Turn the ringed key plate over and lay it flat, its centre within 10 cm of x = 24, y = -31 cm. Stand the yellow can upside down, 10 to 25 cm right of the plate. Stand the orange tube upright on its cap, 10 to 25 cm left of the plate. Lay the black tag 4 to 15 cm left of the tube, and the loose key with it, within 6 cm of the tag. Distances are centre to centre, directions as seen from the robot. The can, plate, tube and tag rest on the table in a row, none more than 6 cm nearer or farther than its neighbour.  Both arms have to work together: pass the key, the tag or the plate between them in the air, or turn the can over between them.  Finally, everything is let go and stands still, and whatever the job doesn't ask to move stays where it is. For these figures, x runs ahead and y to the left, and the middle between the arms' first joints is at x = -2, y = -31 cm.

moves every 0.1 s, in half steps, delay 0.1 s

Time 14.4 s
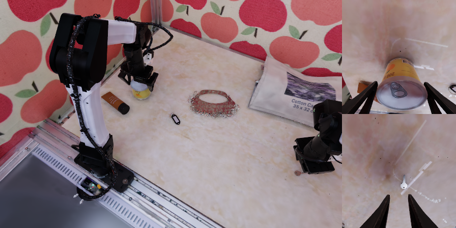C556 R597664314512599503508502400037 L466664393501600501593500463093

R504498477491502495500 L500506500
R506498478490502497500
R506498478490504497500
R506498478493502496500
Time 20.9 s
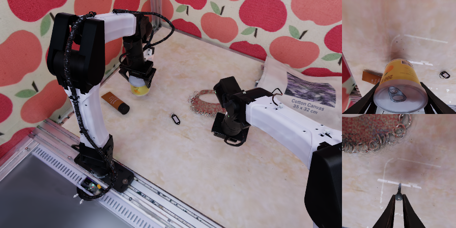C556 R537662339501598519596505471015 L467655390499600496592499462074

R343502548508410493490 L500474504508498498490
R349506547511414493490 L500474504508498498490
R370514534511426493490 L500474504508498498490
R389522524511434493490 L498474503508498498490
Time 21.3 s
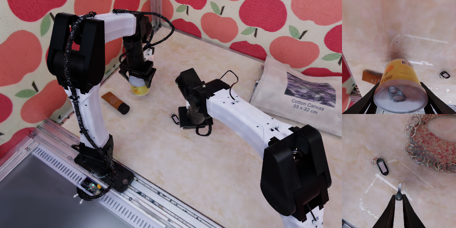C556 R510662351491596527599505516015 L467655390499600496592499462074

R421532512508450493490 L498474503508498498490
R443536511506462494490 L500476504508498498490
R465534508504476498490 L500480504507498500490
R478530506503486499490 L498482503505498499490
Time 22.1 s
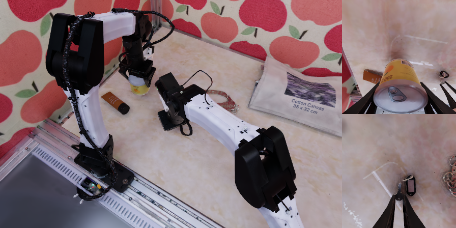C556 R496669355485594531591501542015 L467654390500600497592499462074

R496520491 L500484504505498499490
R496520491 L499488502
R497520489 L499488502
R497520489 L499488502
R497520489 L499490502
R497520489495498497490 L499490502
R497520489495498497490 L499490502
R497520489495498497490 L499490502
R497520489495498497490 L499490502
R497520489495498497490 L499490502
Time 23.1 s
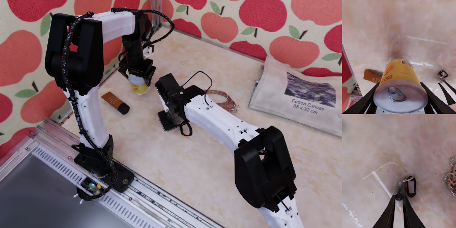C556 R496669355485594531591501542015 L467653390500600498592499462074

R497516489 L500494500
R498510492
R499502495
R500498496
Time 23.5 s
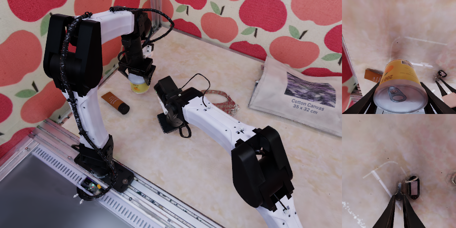C556 R496672354485594529590501543015 L467652390501600499593499462074

R502498497
hold
R502498497
R500498496
R500498496
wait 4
R502498497500498500514
R501498498500498500508
R501498498500500500507
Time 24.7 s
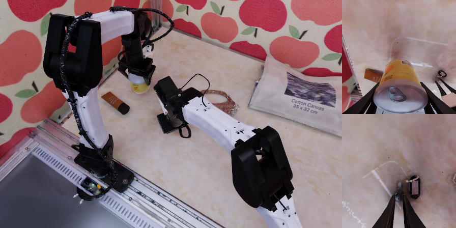C556 R496672354486595529590501543020 L467652390501600499593499463074

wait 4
R503490499
R504482498
R510466499502500504500
R514450499502500508500
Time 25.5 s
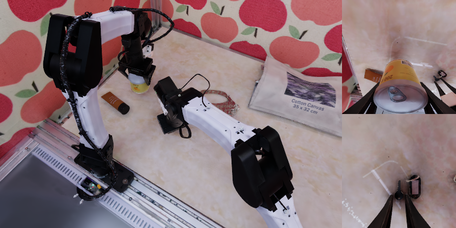C556 R496672354486595528590501543024 L467652390501600499593499463074

R530428508506502522500 L511498502505500496490
R545408519510506535500 L521494500510502490490
R569390537521508556500 L545488503521506475490
R583378557530508573500 L568486502530510464490
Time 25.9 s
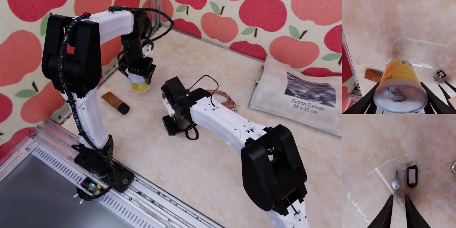C556 R501669350480595525590509542024 L467651390502600502593499463074

R596374558546502584540 L601480505540518447490
R599368557558496591540 L626472510549524436490
R604364539574488588540 L650460512552532421490
R603350534587480585529 L667448515556540415490
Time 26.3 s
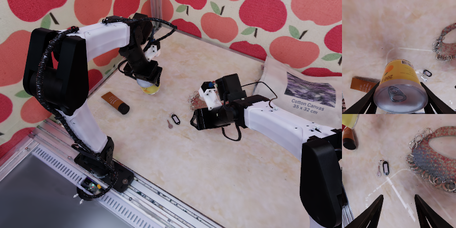C556 R520661352456583534588532535062 L476649386519597514589489456074

R607336515604472571521 L677438509555548409490
R609326498613468560507 L685428503554556406490
R607326474619462541500 L687416488550564404490
R602330455622458524500 L684406477550570404490
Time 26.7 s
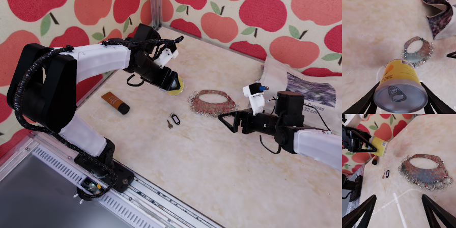C556 R543651352432548555573550547090 L497646382555580524571470437074

R582348441614458506500 L678398459548578405490
R567370432605460494500 L670400445547582407490
R543396437587466485500 L655406427546588411490
R526420443570470483500 L639410411547590414490
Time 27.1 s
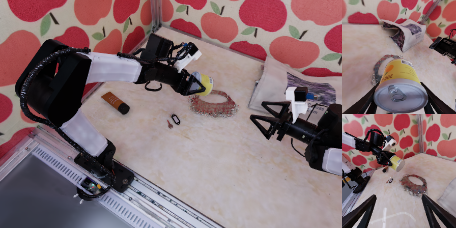C556 R562634346421509560560527575090 L524639374588547508529460413074

R510446459547480486500 L618410404548592417490
R504462472532486488500 L597414399550590418490
R501474482520492493500 L572420410550580425490
R504478489515498495500 L555420421550572429490
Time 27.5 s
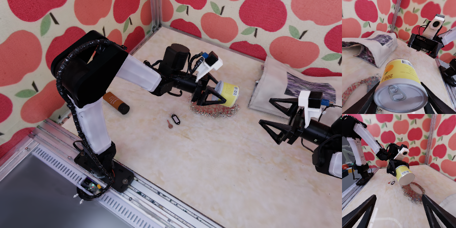C556 R563628341415502553553509584090 L540636362595523479488465407074

R506480494512500495500 L536428438546558441490
R507484495509502496500 L522442450541546449490
R507484495509502496500 L508458466531532462490
R507484495508502498500 L503472479523520472490
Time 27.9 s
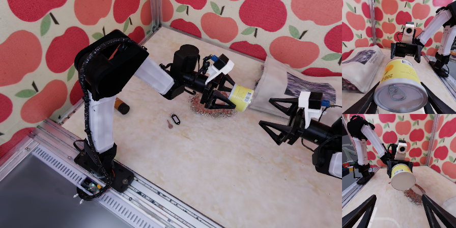C556 R563627341414501551551506586090 L548629352589505454455486412074

R507482495508502498500 L501480487519514479490
R509482496508502498500 L502484492517510482490
R508484498506502497500 L503488495513508485490
R508484498505502499500 L505488496513508485490
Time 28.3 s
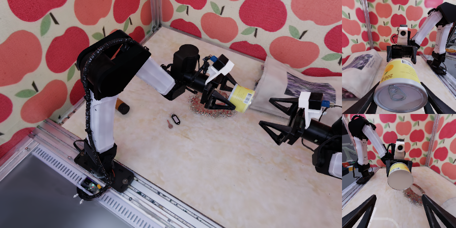C556 R563627340414501551551505586090 L547627351587503450451490413074

R508486498505502499500 L505488496513506485490
R508484498505502499500 L505490496512506486490
R508484498505502499500 L505490496512506486490
R508484498505502499500 L505492496512506486490
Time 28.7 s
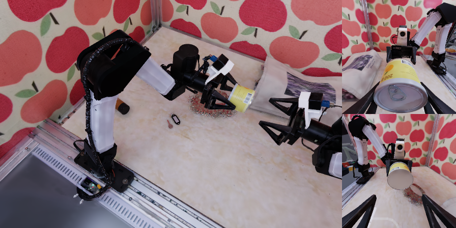C556 R563627340414501551551505586090 L547627351587502450450491414074

R508484498505502499500 L505492496512506486490
R508484498505502499500 L505492496512506486490
R508484498505502499500 L505492496512506486490
R508486498505502499500 L505492496512506486490
R504486498 L504490498511506488490
R501492498 L504488498511504488490
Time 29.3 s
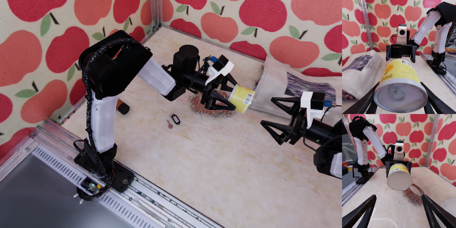C556 R564626340415501552552503585090 L548628350586502450450492414074

L503488499511504488490
L503490499510504490490
L503490499510504490490
L503490499511504488490
L503490499510504490490
L503490499510504490490
L503490499510504490490
L503490499510504490490
L503490499510504490490
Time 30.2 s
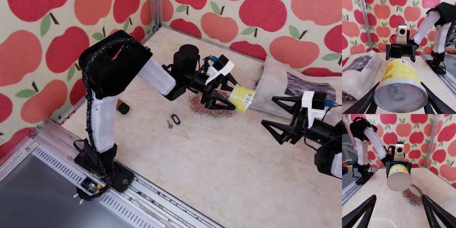C556 R564625340415500552552502585090 L548627350586502449449493414074

L503492499510502490490
L501496498509502492490
L501498498506500494490
hold
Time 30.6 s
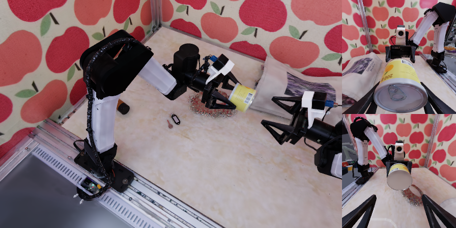C556 R564625340415500552552502585090 L548626350585501448448497415074

hold
hold
hold
hold
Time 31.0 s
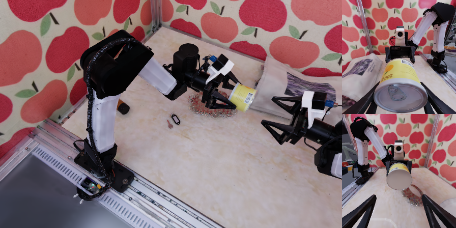C556 R564625340415500552552502585090 L548626350585500448448499415074

hold
hold
R495500504 L499504502495498504490
R492500507 L497508501492498509490
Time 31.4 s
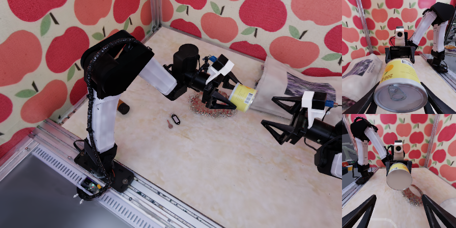C556 R564625340415500552552502585090 L548626350585500447447500415074

R479502513 L497508501492498509490
R470502520 L497508501493498508490
R459504527 L497504501494498506490
R458504533 L497502501495498504490
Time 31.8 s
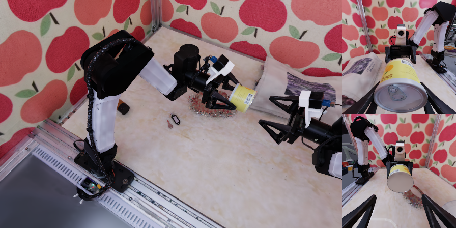C556 R562625340414500552552502586090 L548626350585501447448497415074

R461504540
R462504545
R464508546
R463514544
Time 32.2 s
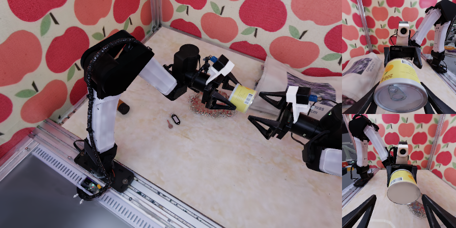C556 R554624344414500550550500586090 L548626350585501448448497415074

R469516538
R465516533 L498500492
R469514526 L498500487
R471514518 L498498483499506502490
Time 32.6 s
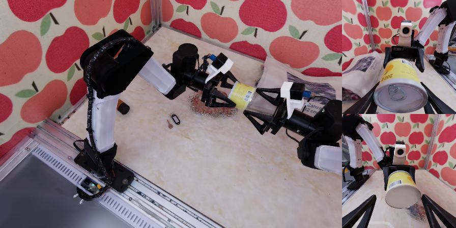C556 R552624347416500554554501584090 L548627352587501451451495413074

R480514514 L496498486
R495514513 L494498494
R496514514496498500460 L495496497
R496514514496498500460 L495496497
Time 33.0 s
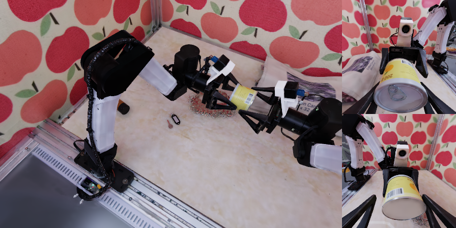C556 R550624348415500553553501585083 L548627350586501448448494415074

R494514510498496499460 L496496502
R492514509498496499460 L496496502
R492514509498496499460 L496496502
R492514509498496499460 L498496503
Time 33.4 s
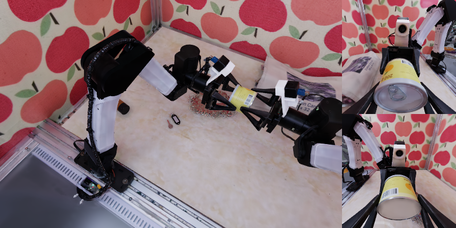C556 R550624348416500554554501584073 L548627350585501447448494415074

R492514509 L498496503
R492514509 L498496503
R493514508 L496496502
R493512505 L497494501
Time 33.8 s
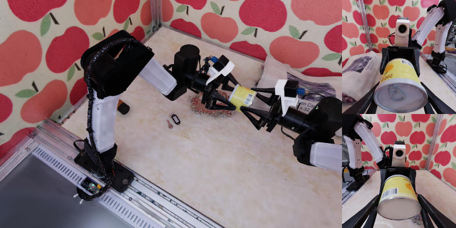C556 R550624349415500553553501585073 L548627350586501448448494415074

R494512503 L497494498
R495510501 L498494496
R495510501 L498492496
R495510501 L498492496
R495510501 L498492496
R495510501 L498492496
R495510501 L498492496
R495510501 L499492497
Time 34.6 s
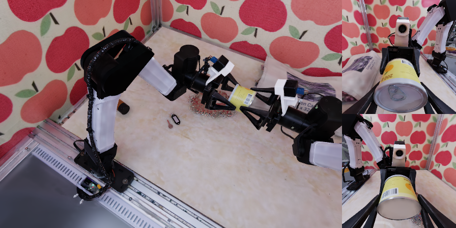C556 R550625349415500552552501585073 L548628351586502449449494414074

R495508501 L499490497
R496506500 L499490497
R496506500 L499488497
R496506500 L499488497
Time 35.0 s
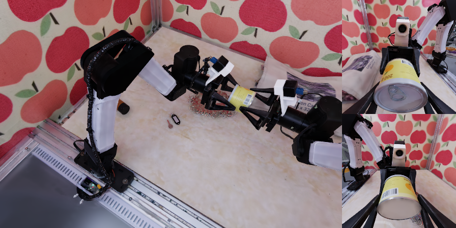C556 R550625349415500552552501585073 L548628351586502449449494414074

R496506500 L499488497501502498519
R496504500 L499488497501502498519
R496504500 L499488497501502498518
R504488500
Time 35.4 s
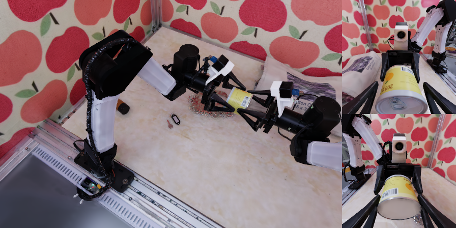C556 R548629349414502551551505586073 L548626350586501449449495414091

R513472501510504499490 L501506503
R515468502512504500490 L501508503
R513468501512504500490 L501508503
R513468501512504500490 L501508503
